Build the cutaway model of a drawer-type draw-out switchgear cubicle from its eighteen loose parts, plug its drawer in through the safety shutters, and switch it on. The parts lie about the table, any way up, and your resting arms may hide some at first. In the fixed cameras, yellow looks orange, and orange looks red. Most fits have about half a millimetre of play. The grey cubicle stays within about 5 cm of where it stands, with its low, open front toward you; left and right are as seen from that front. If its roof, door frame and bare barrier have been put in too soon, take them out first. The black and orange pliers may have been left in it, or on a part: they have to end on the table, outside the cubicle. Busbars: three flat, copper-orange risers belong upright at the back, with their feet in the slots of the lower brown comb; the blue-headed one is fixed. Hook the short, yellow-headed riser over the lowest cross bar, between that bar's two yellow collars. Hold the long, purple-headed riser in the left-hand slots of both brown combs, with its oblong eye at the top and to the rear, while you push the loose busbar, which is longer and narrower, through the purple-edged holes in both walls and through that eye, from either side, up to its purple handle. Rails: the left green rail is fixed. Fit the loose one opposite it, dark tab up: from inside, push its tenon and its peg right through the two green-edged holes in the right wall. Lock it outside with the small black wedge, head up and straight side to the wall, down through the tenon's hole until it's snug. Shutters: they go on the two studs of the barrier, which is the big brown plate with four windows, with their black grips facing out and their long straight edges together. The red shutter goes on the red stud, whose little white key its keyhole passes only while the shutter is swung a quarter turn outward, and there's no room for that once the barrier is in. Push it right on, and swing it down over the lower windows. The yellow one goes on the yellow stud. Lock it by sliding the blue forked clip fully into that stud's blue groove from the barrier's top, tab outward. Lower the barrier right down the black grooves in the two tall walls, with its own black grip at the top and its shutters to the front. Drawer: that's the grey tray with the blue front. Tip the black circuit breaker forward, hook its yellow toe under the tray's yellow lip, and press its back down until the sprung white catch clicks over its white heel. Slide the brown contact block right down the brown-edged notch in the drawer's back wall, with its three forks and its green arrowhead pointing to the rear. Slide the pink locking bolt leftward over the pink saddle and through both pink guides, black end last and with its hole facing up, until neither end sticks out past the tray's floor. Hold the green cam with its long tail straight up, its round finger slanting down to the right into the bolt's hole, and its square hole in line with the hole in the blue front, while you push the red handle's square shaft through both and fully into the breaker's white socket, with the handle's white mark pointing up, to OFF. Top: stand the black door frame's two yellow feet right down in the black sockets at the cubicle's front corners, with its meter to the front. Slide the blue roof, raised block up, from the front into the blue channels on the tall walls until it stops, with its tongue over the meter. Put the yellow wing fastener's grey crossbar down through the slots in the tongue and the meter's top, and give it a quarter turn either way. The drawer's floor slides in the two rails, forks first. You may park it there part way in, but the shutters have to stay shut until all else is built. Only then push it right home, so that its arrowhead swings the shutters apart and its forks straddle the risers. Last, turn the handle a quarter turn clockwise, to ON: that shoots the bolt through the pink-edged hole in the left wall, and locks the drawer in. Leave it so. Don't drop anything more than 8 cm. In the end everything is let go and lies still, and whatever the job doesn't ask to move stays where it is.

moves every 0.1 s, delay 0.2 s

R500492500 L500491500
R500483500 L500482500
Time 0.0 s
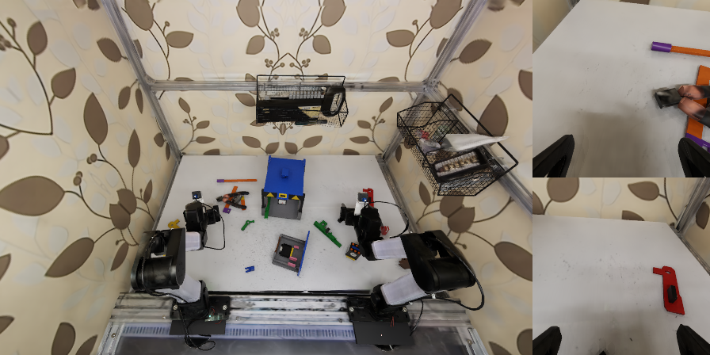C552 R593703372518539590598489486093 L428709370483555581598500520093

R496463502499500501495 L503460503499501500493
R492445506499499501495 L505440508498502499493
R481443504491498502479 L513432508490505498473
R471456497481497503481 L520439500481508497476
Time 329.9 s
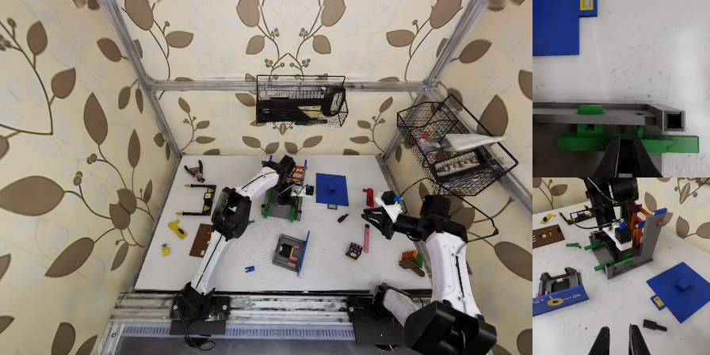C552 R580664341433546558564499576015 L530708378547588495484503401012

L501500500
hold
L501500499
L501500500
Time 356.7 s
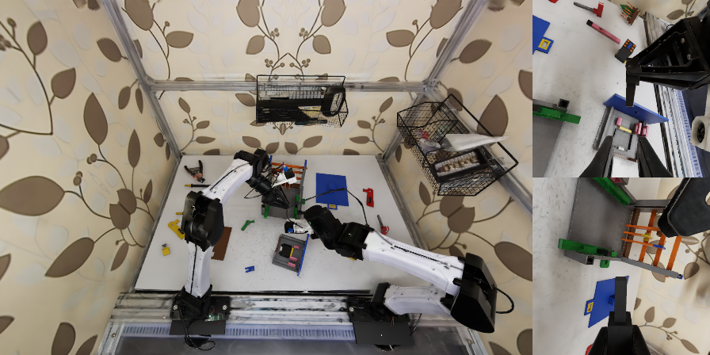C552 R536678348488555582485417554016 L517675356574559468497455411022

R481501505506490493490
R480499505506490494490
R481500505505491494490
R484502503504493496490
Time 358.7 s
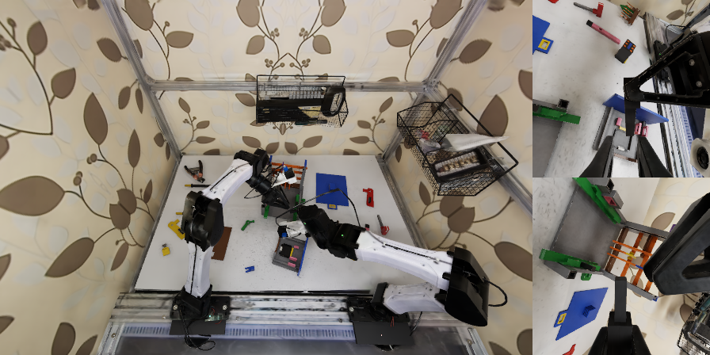C552 R529677350481550585470415543016 L517675356574558468497455411022

R502502500
R502502500
R502502500
R502502500
R502502500
R501502500
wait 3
L503502497501500499500
L507505493502500498500
L511506493503500497500
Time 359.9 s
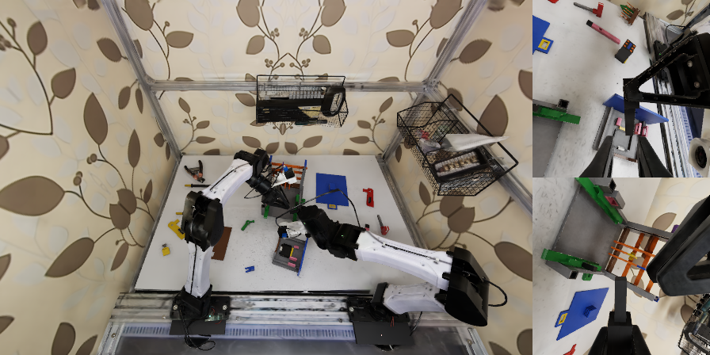C552 R529678350481550585469415543016 L517676356574558467497454411022

L514501495505500496500
L514496499506500495500
L512496501505500496500
L511497502504500497500
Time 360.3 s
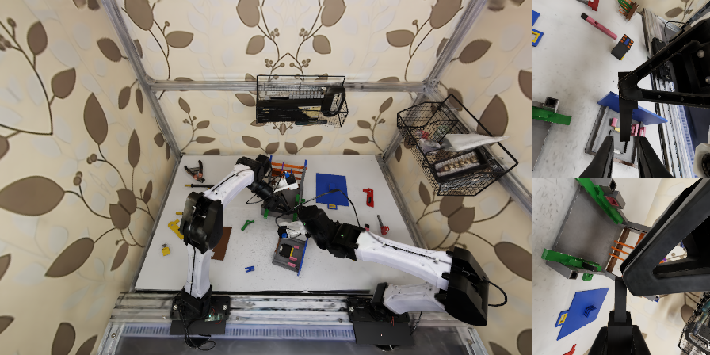C552 R529678350481550585469415543016 L519679352574557466496453412022

L510498501504500498500
L509499500503500498500
L509499500503499498500
L508497501504499498500
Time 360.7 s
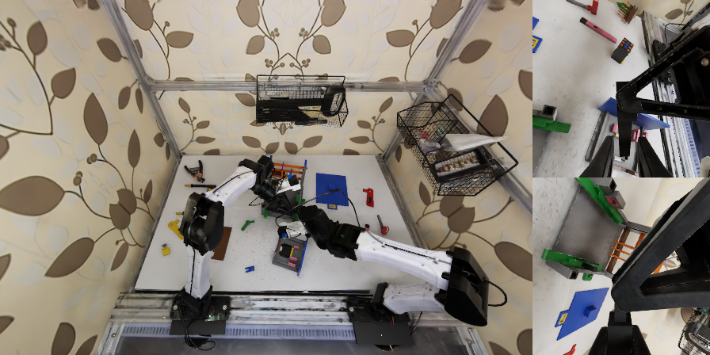C552 R529678350481550585469415543016 L521680352575557466496453412022

L507496502504499498500
L506494503504500498500
L504494503504500498500
L503494503504500498478
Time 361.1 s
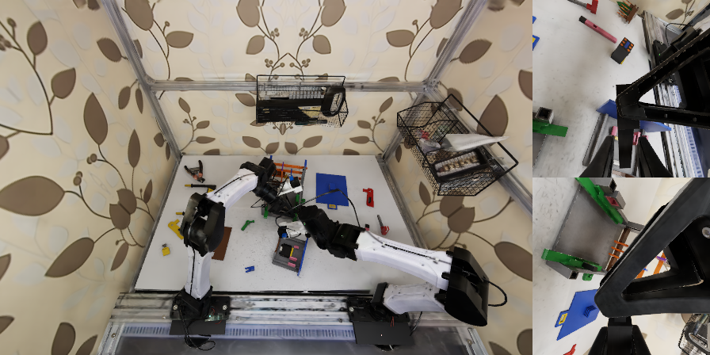C552 R529678350481550585469415543016 L523681351575557467496453412022

L503494503504500498478
L503494503504500499491
L503494502504500499491
L503494502503500499491
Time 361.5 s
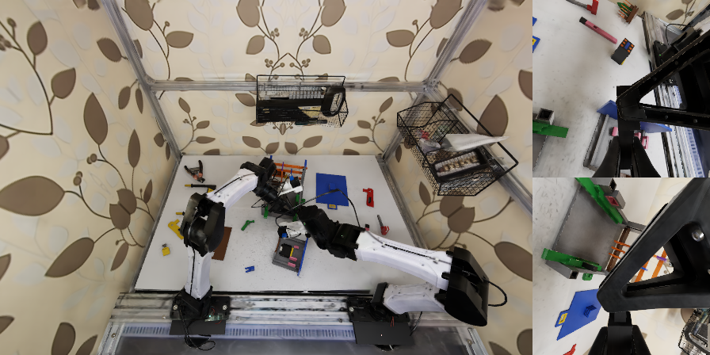C552 R530678350482550585469415543016 L523681351575557467496453412009

L502494502503500499491
L502495502
L502495501
L502495501
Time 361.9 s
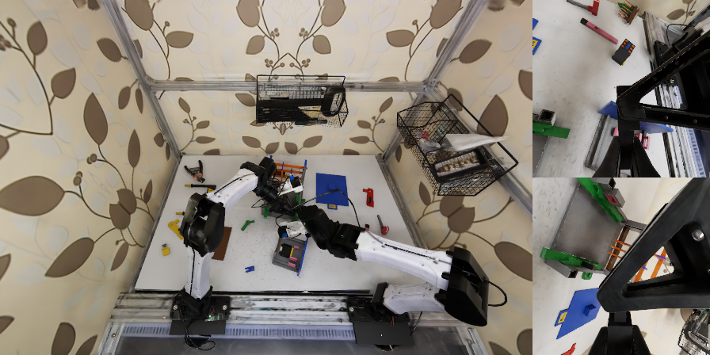C552 R530678350482549585469415543016 L523681351575557468496454411009

L502496501
L502496501
L502496501
L502496501
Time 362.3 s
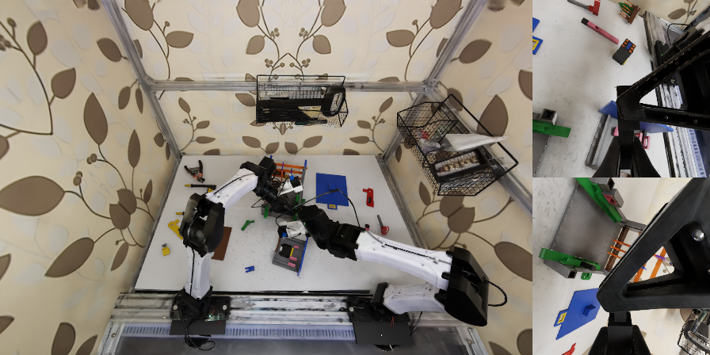C552 R530677350482549585470415543015 L523681352575558468497455411009

L502497501
L502497501
L502497501
L502497501
L501497501
L501497501
R501500500499500500514 L501498500
R501499500500501500514 L501498500
R501500500500501500512 L501498500
R501497501 L497503499
R503496499 L496504500
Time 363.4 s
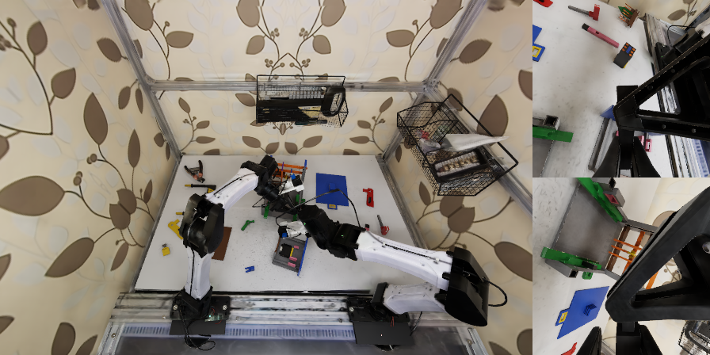C552 R530678350482550585470415543028 L525679352576557469495458409009

R504494496501502501500 L496504499
R505491490 L497504498
R506488486 L498504498
R506488486 L497504499
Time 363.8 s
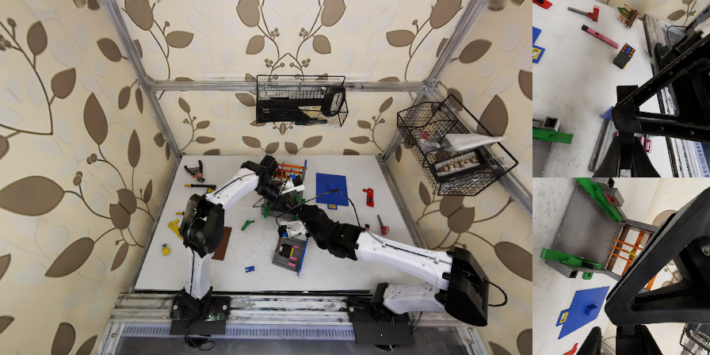C552 R530677350482550585472415544028 L525679351576557469494458410009

R505488487 L496506502
R506489488501501498500 L495507504
R506489489 L496507504
R506489489502501498500 L496507504
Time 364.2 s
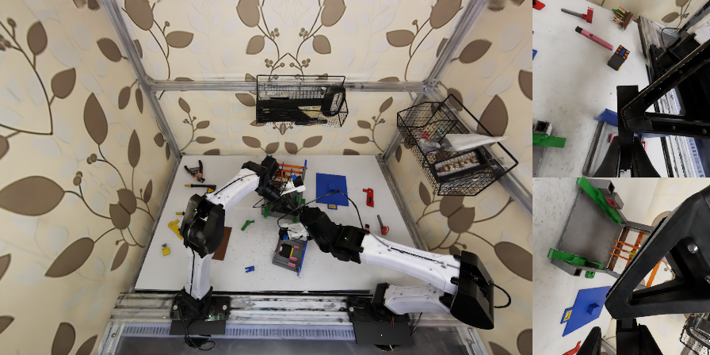C552 R530676346481550584472415544028 L525678350576555467493456411009

R507488489502501498500 L496506504
R507488490503501498500 L497506504
R507489493503501498500 L497505503
R505485498505502500500 L500505498
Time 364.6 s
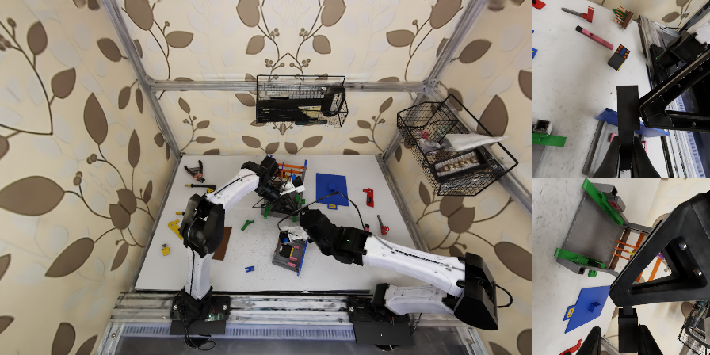C552 R531675343481552583470416545029 L524679351577555468494456410009

R503484501505503502500 L502505494
R502483502506503503500 L501505494
R501482503506503503500 L501504494
R501481504507503503500 L501503495
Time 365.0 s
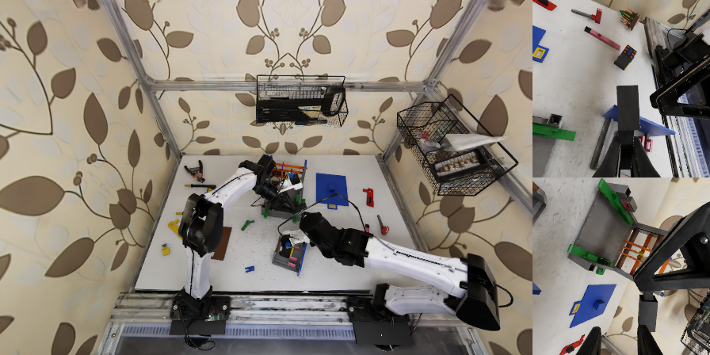C552 R532677341483555582467418547029 L523679353577556470496457410009

R500482504506502503500 L501501497
R499485503505501503500
R498489503503501503500
R498495502
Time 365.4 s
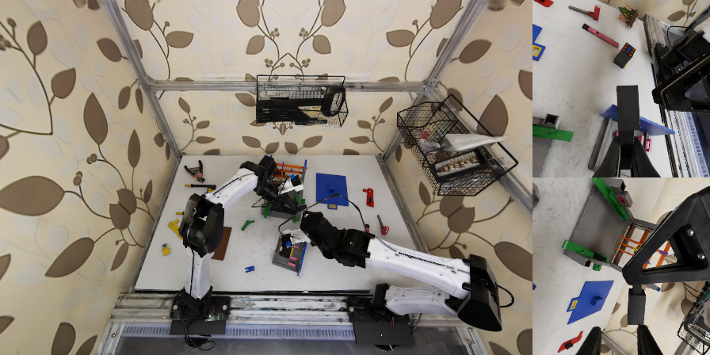C552 R533674342484551585469416544029 L524680352576557469496457410009

R498498501
hold
hold
R499502500
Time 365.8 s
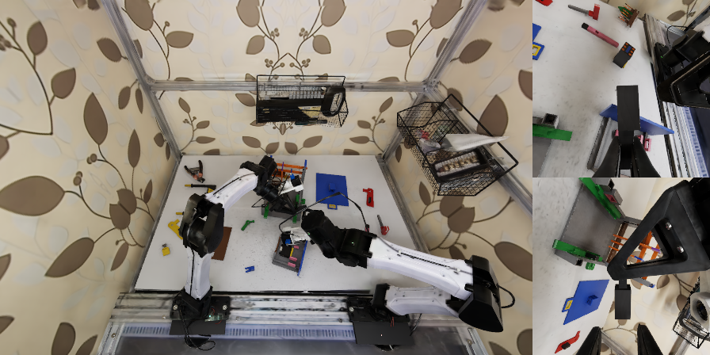C552 R532672342483549586470415543029 L524680352576557469496456410009

R499502500
R499502500
R499502500
R499502500
R499502500
R499502500
R499502500
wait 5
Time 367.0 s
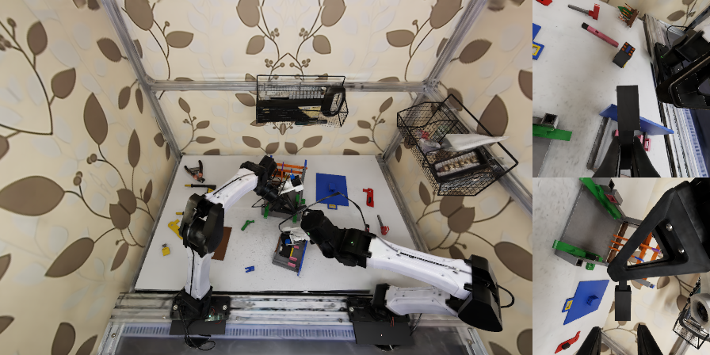C552 R532672342484549586470415543029 L524680352576557469496456410009

R491495491497498501500 L487501508504499497491
R483490482494496502500 L474503515507498494491
R485492483494496502500 L476503512506499495491
R489494478491497501500 L468502512509498493491
R493497473488498499500 L467498510513499490491
R488493466486497499500 L461499509515499489491
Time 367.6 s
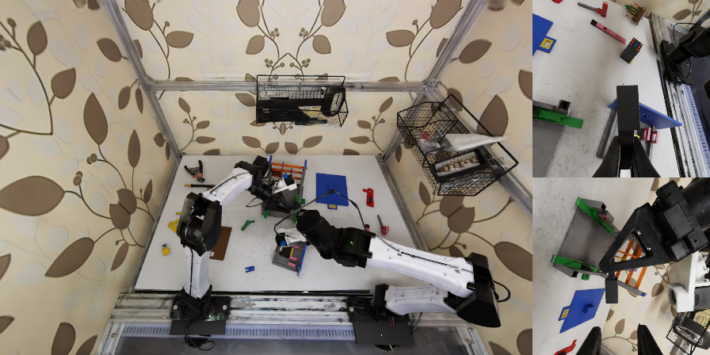C552 R526667339477550584471415543029 L517682356577557473498459409009

R494497474489499499500 L472494508513500490491
R515499481486498499500 L472493509516499489491
R534500485483497499500 L470493507519499489491
R535496486484497500500 L472494504518500489491
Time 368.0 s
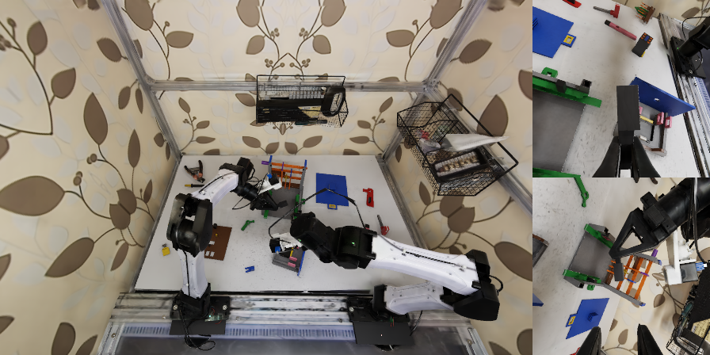C552 R520661330471557577471419550029 L505684360582555482500469405009

R532489488482495504500 L487484508522499490491
R525492487480492505500 L505476509526499490491
R514502493477491504500 L519465507528498489491
R502507494475489505500 L525455508529497488491
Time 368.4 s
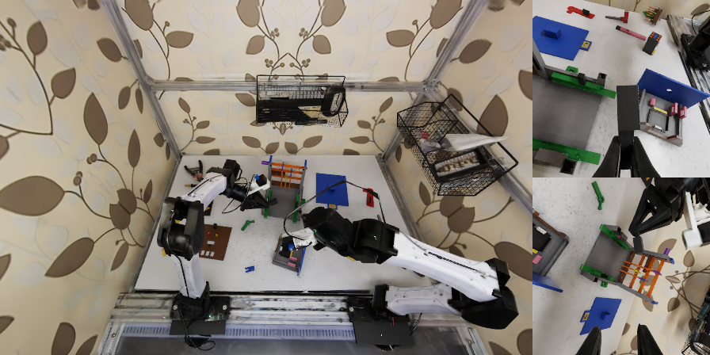C552 R529657329466567566473426561029 L498683362585552493501485401009

R497509492481490503500 L519464510521497490491
R493510494481489504500 L516464509519496490491
R493509495481490505500 L515464507518495489491
R494504498483492506500 L513468503515496490491
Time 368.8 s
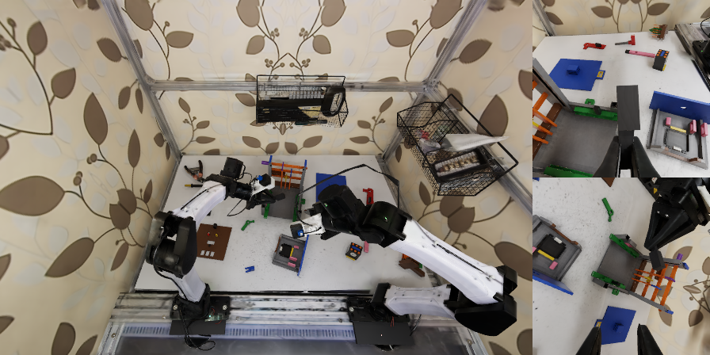C552 R529656330458575551473436572029 L505671362590544505502508400009

R494501499484492507500 L514459501517496489491
R494499498483491509500 L512454500518495487491
R496499499484492509500 L510458498517495488491
R496495502483491512500 L510455495517496487491
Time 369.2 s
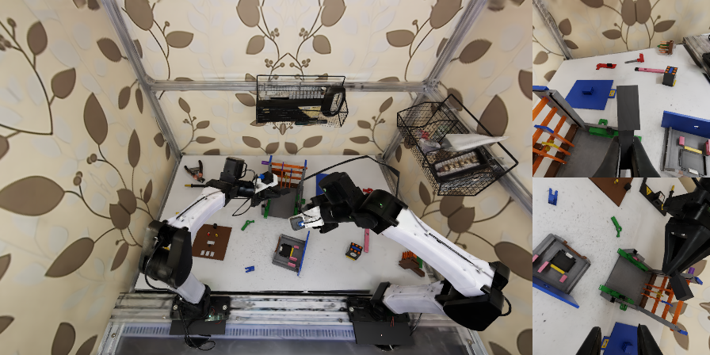C552 R527655334450577538475444579029 L509662361593533512506520402009

R495492502482490514500 L509451494517496486491
R497486507481490518500 L505464496513496489491
R497484507481490520500 L501476499509497492491
R501480506482489522500 L499487503506497495491
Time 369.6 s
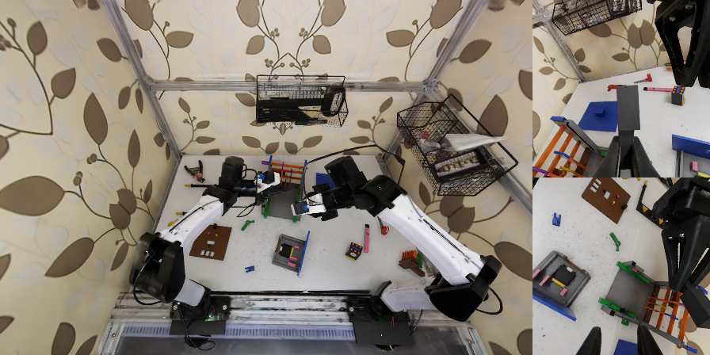C552 R526651340438574526479452585029 L513650357596521517510531406009

R502477506484489523500 L498494503504497497491
R506473507485490525500 L498497503504497498491
R509471507486490525500 L498497502504497499491
R506479500489492519500 L498496502503497499491
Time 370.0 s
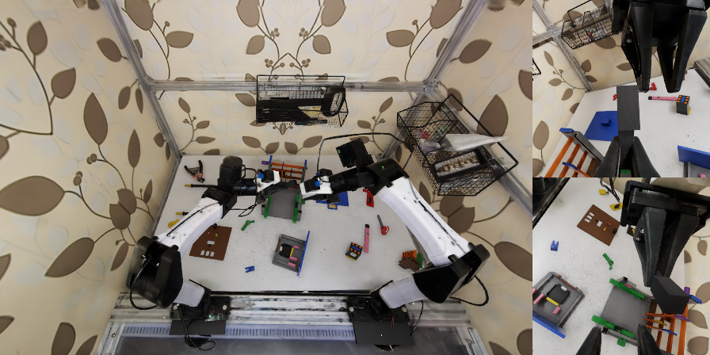C552 R528644348423561515484458589029 L513648357597517518511534406009

R505481499490492518500 L498495501503498499491
R505482498491493518500 L499496500
R506482502491494518500
R507487502492496514500
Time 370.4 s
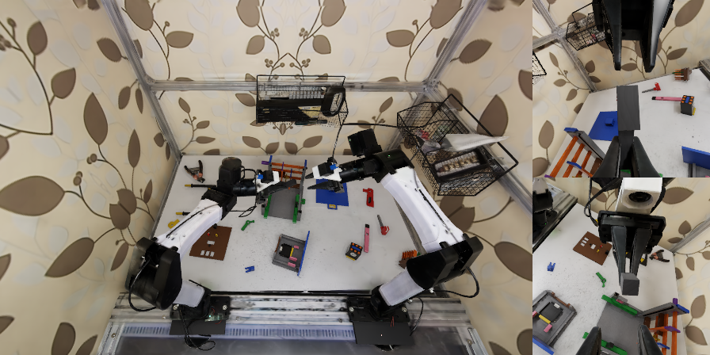C552 R531637352412547509487460591029 L512647358597515520514536408009

R498493497494496509500
R492497494495497506500
R490500494495498504500
R489504493494498503500
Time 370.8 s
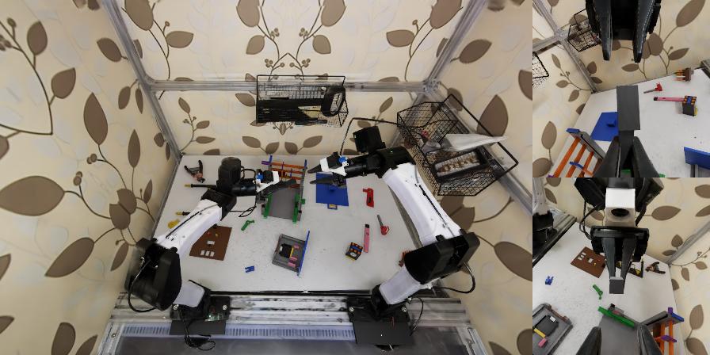C552 R532634355408539507490460591029 L512647358597515521514537408009

R490506492493498502500
R491507492493499502500
R491506493493499502500
R493507493493499501500
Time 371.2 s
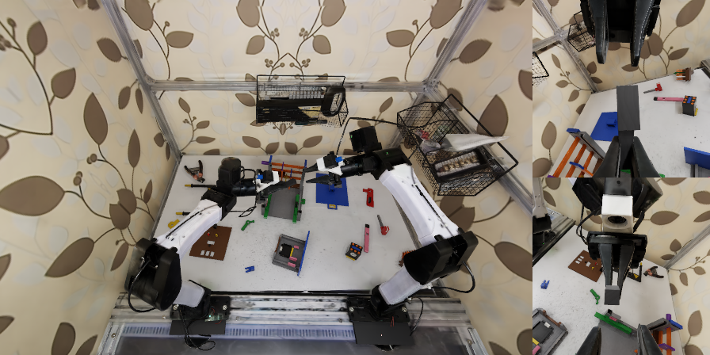C552 R529634355407537506490460591029 L512647358597515521514537408009

R497503492495500501500
R500504493495500500500
R501505493494500500500
R501504492494500500500
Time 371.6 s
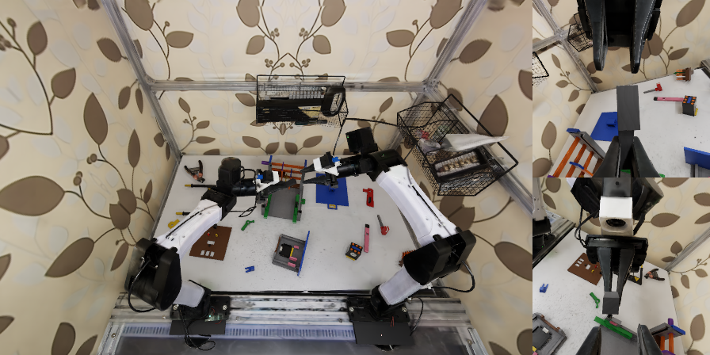C552 R527635355407536505490461591029 L512647358597515521514537408009

R501504492494500500500
R501503492495500500500
R501500493
R500498494
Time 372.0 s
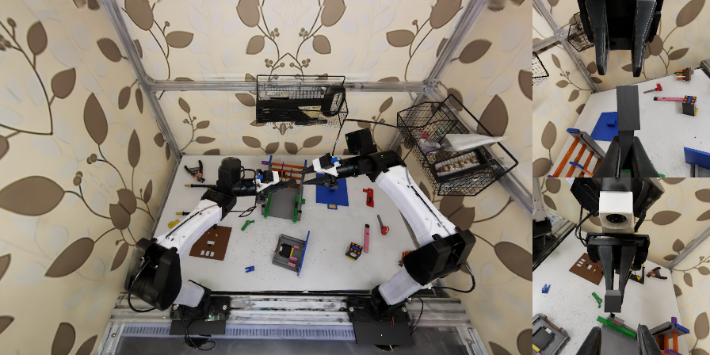C552 R527636355407537505490464593029 L512647358597515521514537408009

R500498495
R500500497
R500501498
hold
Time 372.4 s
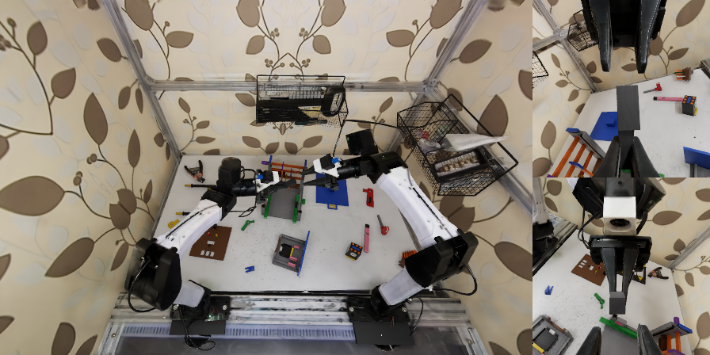C552 R527636353407537504490464593029 L512647358597516521514536408009

hold
hold
hold
hold
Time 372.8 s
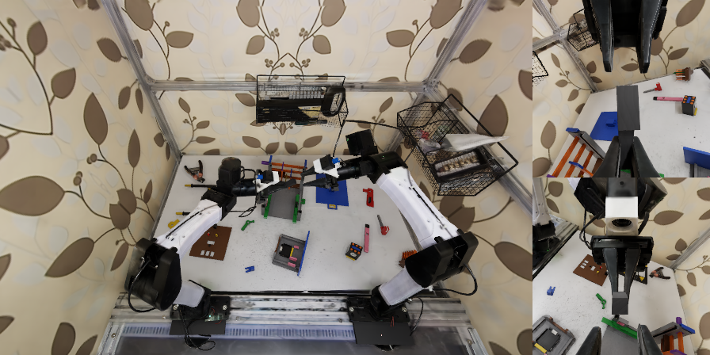C552 R527636353407537504490465593029 L512647358597516521514536408009

R494503501500499500500
R489504502
R485506502500498500500
R484507505
R486508508
R488509510
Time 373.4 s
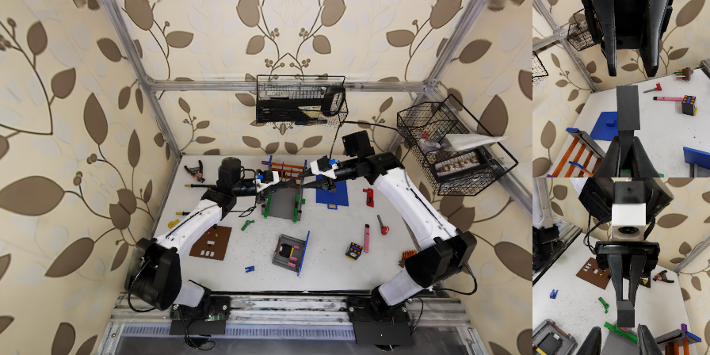C552 R524636351407536500487466593029 L512647358597516521514536408009

R489510511
R491510512501503498500
R491511512501503498500
R491511512501503498500
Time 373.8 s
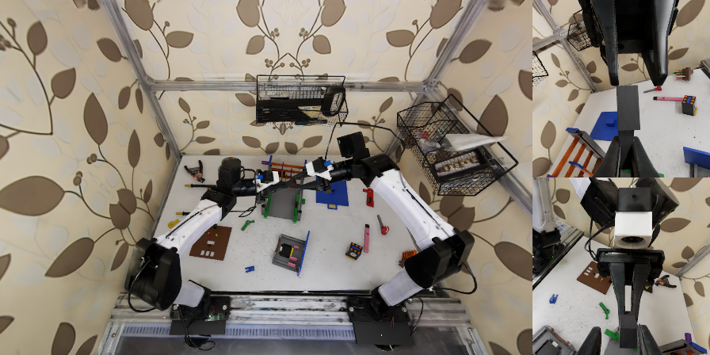C552 R521636350406535499486466593029 L512647358597516521514536408009

R491511511501503498500 L500498500
R491511511501502498500 L501497500
R492510510501502498500 L502497499
R493510509502502498500 L502497499
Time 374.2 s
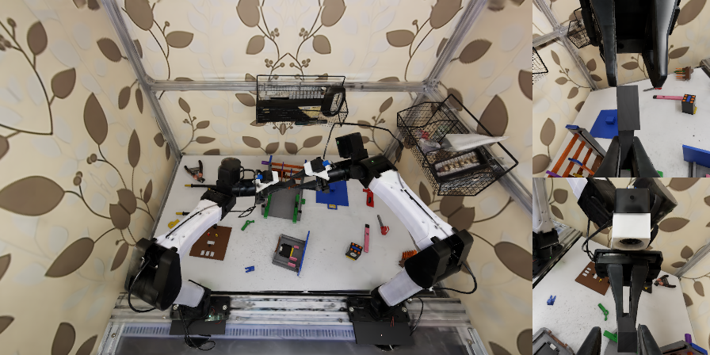C552 R520637351406535500487466593029 L511648358596517522515535407009

R493510509502502498471 L502497499
R493510509502501497471 L502497498
R493511505499501497486 L502496500
R494511505499501497486 L502496500
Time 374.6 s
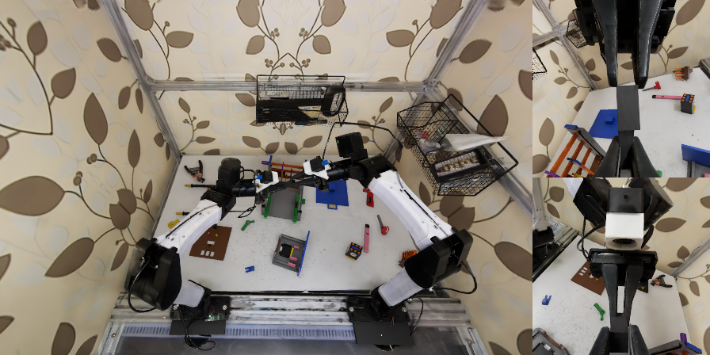C552 R520636352406534502489464593014 L512648358596517521514535407009

R494511505499501497486 L502496500
R494511505499501497490 L502496500
R494510506 L503496497502503499491
R495510507 L504496496501503499491
R495510507 L503496496501503499491
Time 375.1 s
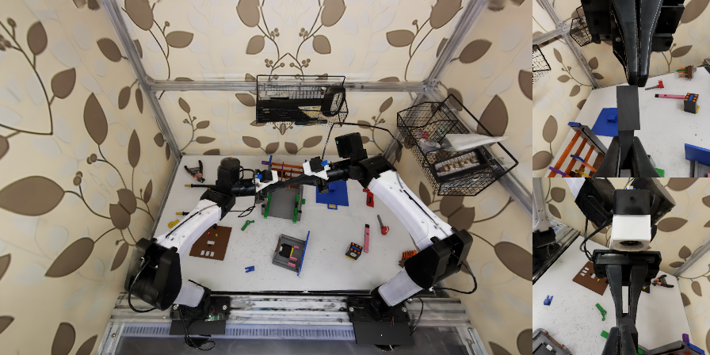C552 R519637352406535501488465593000 L511648359596517523516535408009

R495510507 L503496496501503499491
R495510507 L503496496501503499491
R495510507 L503496496501503499491
R495510507 L503496496501503499491
R495510507500501497532 L503496496501503499491
R495510507500501497532 L503496496501503499491
R495510507500501497521 L503496496501503499491
R498510510500502497500 L502495497502502499491
R501508511500503498500 L497496503
R503500507 L494501508499496501491
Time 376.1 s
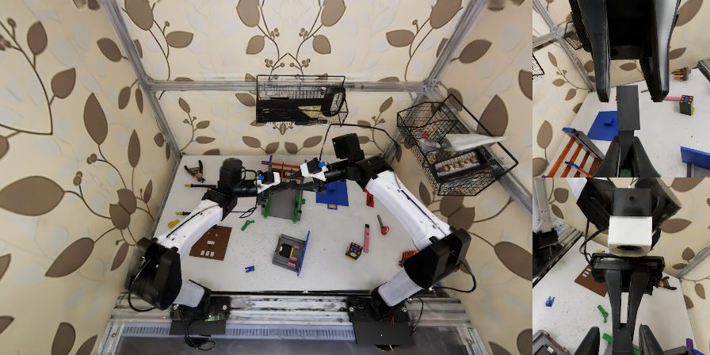C552 R517639352407536499486467593031 L514647356597515517511536407009

R503495503 L494503507498496501491
R503494501 L495504506498496501491
R502494500 L495504505498497501491
R502494500 L497504503498498501491
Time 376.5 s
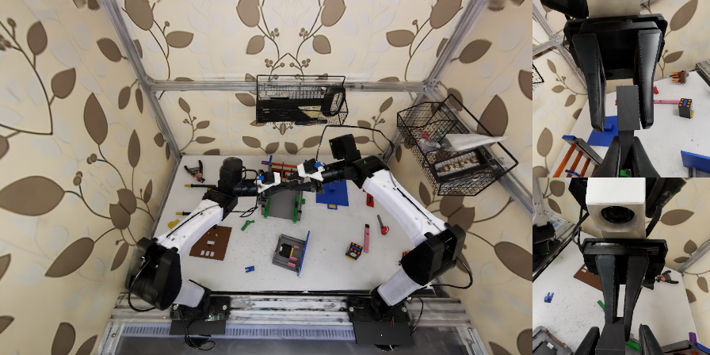C552 R517641353407538500487467594031 L513646356597514518512537408009

R502494500 L498504503498498501491
R501494500 L499504502
R501494499 L500504501
R500495498 L500503500
